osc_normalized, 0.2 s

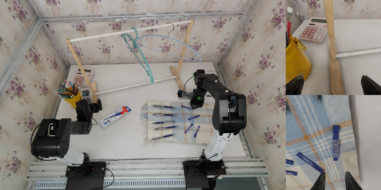R 341 -301 71, -1 0 -100, 94 -33 -1, 33. L 380 324 87, 90 13 -41, 12 -99 -6, 92. Camera -129 -7 923, 54 1 -84, -1 -100 -2

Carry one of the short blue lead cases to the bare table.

[-0.001, 0.004, -0.031, -0.007, 0.005, 0.019, 0.31, 0.000, 0.000, 0.000, 0.000, 0.000, 0.000, -1.00]
